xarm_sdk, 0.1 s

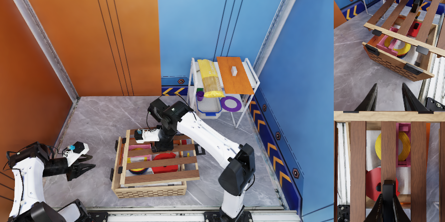R 234 -14 223, -2 31 -95, 100 4 0, 16. L 184 263 201, 41 -71 -58, -87 -50 1, 40. Camera -140 -52 891, 65 0 -76, -1 -100 -1
right.set_servo_cartesian([234.1, -14.1, 223.4, -179.7, -18.4, 92.3])
right.set_gripper_position(139)
left.set_servo_cartesian([184.2, 263.2, 200.5, 179.5, -54.8, -59.5])
left.set_gripper_position(349)

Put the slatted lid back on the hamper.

right.set_servo_cartesian([238.9, -0.4, 218.6, -181.3, -20.2, 92.4])
right.set_gripper_position(0)
left.set_gripper_position(346)
